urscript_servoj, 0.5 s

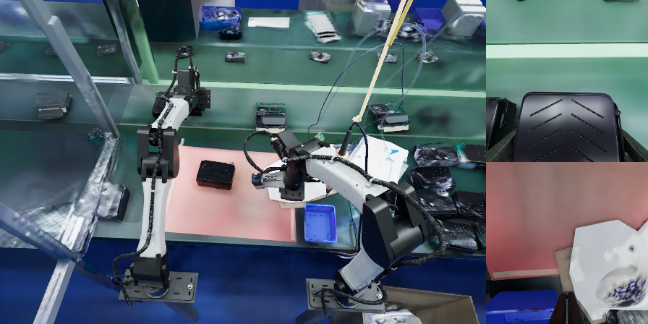R joints 31 93 69 -59 -1 -57, 264 -96 90, 10 7 -99, 99 -3 10, 3. L joints -2 148 128 -20 -2 0, 678 241 70, 76 1 -65, -1 -100 -2, 88. Camera -164 23 891, 56 2 -83, 5 -100 1
servoj([0.5495, 1.6234, 1.1976, -1.0236, -0.0097, -0.9913]) # right
rq_move(248) # right
servoj([-0.0349, 2.5819, 2.2298, -0.3564, -0.0363, -0.0052]) # left
rq_move(15) # left

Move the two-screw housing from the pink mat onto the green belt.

servoj([0.6704, 1.8290, 1.4795, -1.0899, -0.0771, -0.8594]) # right
rq_move(255) # right
rq_move(32) # left
